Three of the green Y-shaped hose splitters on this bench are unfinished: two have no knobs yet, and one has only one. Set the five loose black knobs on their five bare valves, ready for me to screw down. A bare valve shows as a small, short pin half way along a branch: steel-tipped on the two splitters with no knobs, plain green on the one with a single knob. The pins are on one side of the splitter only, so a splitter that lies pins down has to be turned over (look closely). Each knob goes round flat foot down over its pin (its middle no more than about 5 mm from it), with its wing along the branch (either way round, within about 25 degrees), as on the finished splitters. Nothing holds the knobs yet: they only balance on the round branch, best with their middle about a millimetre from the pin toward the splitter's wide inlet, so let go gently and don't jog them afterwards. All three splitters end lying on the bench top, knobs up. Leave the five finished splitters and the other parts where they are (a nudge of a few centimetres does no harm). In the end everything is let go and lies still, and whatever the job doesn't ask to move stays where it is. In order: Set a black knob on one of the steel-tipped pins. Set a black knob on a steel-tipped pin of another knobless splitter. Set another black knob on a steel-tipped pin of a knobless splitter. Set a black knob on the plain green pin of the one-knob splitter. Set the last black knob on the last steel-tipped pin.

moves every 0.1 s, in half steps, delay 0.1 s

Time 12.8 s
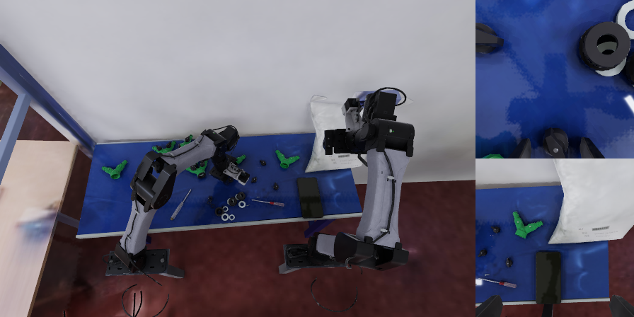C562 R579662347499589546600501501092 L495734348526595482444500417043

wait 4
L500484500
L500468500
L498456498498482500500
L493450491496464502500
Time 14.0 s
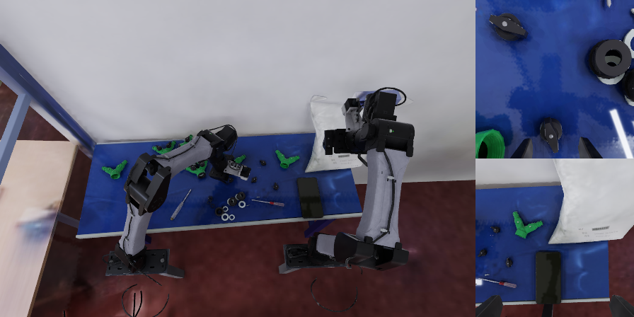C562 R579662347499589546600501501092 L494730346528595487469496405040

L509492511508440497500
L505488513508462497500
L505476515511478495500
L505472513511488495500
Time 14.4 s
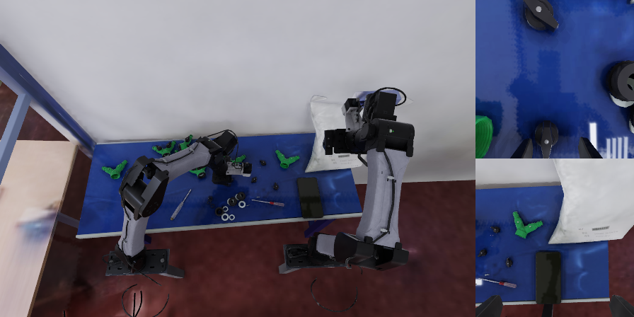C562 R579662347499589546600501501092 L494732346529596494496495400040

L501472508511492495500
L499472506510494497500
L502476504508496497500
L502484504506498499500
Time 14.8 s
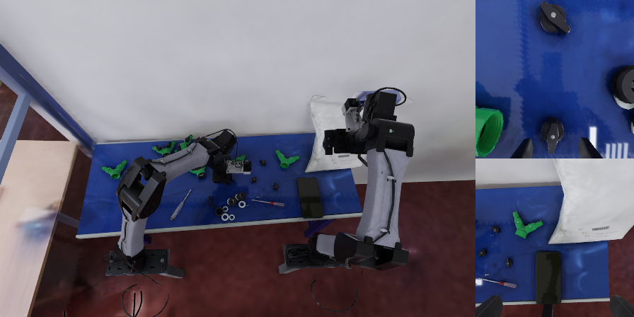C562 R579662347499589546600501501092 L494730347530595498500498400040

L500498500
L498506498
L498506498
hold
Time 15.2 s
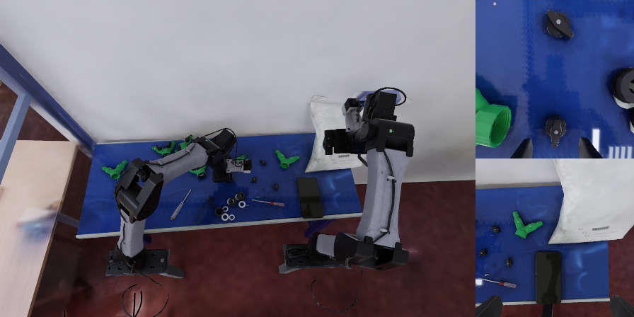C562 R579662347499589546600501501092 L495728348531595500501500400040

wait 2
L500514498498510500500
L500524498498520500500
L500530498498520500500
L500536496498514500500
L500540498496510500500
